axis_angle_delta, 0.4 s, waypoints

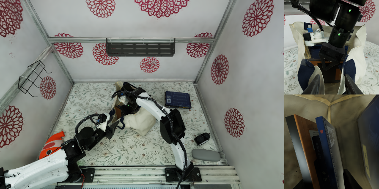R 341 29 130, 9 35 -93, 65 -73 -22, 48. L 235 85 219, 80 -57 -17, -58 -81 -1, 43. Camera -127 -68 881, 64 -1 -77, -1 -100 0

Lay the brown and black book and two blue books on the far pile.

right position: 1.3 -0.3 -0.1; rotation: -0.01 -0.61 0.79 9.2; gripper: 4.3
left position: 0.0 0.0 0.0; rotation: 0.62 0.78 -0.08 0.8; gripper: 0.0
